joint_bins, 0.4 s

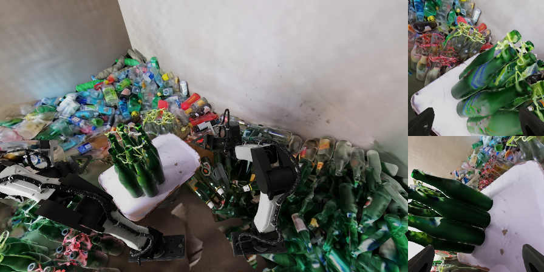R joints 11 107 57 20 -60 32, 400 29 157, 25 94 -25, 45 -34 -82, 93. L joints 70 108 102 -90 63 64, 255 465 267, 82 -35 -45, -10 -86 49, 94. Camera -110 31 827, 64 -4 -77, -5 -100 1

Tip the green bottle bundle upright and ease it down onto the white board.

128 128 128 128 128 128 255 128 130 130 126 128 129 255
